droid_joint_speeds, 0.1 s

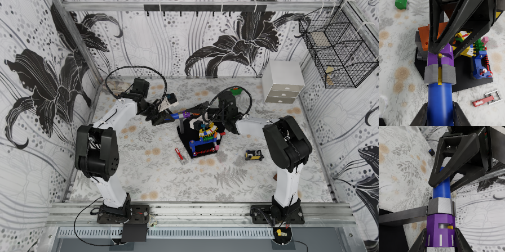R joints 29 115 66 25 -47 -78, 390 45 151, 21 94 -27, 52 12 84, 33. L joints -10 104 78 -43 43 56, 376 126 149, 16 -69 -70, -97 -25 2, 26. Camera -125 39 903, 52 1 -86, 0 -100 -1

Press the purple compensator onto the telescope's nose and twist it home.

[-0.03, 0.04, 0.37, -0.77, -0.13, 0.13, 1.00, 0.00, 0.00, 0.00, 0.00, 0.00, 0.00, 1.00]
